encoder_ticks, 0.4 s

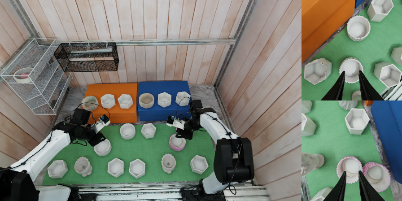R joints 3 90 62 -54 -27 -68, 291 -213 101, 11 47 -88, 95 -29 -4, 30. L joints -13 75 53 -45 15 29, 279 197 116, 31 -34 -89, -71 -71 2, 29. Camera -120 -64 885, 64 -1 -77, -3 -100 -1
2087,3066,2754,1435,1740,1275,30,1905,2904,2650,1539,2224,2374,29

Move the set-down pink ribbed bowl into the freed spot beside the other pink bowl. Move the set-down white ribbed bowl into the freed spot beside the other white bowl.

2042,3008,2663,1428,1699,1141,30,1878,2824,2531,1586,2207,2348,30
